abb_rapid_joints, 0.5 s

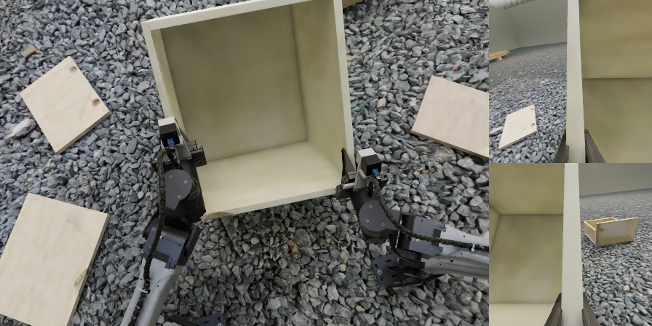R joints 56 42 39 -6 60 15, 249 -203 322, 99 -8 -8, -9 -99 -12, 15. L joints -39 78 81 -7 -36 4, 387 128 445, 100 -4 -6, -5 -99 -12, 13. Camera -7 -4 1191, 34 2 -94, -30 -95 -13
T_ROB_R: MoveAbsJ [55.6,42.0,38.7,-6.3,59.6,15.1], vmax, fine, tool0;
T_ROB_R: g_MoveTo 15.4;
T_ROB_L: MoveAbsJ [-38.6,78.0,80.6,-7.1,-35.9,4.4], vmax, fine, tool0;
T_ROB_L: g_MoveTo 13.1;

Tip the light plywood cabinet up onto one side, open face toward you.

T_ROB_R: MoveAbsJ [70.6,53.8,37.4,-3.6,83.3,13.5], vmax, fine, tool0;
T_ROB_R: g_MoveTo 0.0;
T_ROB_L: MoveAbsJ [-29.0,70.1,66.4,5.8,-9.7,1.0], vmax, fine, tool0;
T_ROB_L: g_MoveTo 0.0;
